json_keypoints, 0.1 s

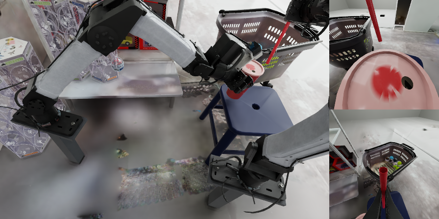R 426 -336 479, 89 3 -46, 3 -100 0, 9. L 330 -266 280, 55 -72 -43, -80 -60 -2, 76. Camera -229 -88 690, 61 10 -78, 27 -96 9
{"right": {"points": [319.8, -338.9, 533.6, 425.9, -321.2, 478.5, 426.8, -349.9, 478.6]}, "left": {"points": [264.5, -180.2, 331.4, 291.4, -295.3, 279.0, 368.7, -237.7, 280.7]}}

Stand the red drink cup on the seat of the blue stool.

{"right": {"points": [319.7, -338.8, 533.7, 426.0, -325.5, 478.7, 426.6, -345.5, 478.7]}, "left": {"points": [266.0, -195.1, 336.7, 283.4, -312.0, 289.1, 357.7, -269.8, 289.3]}}
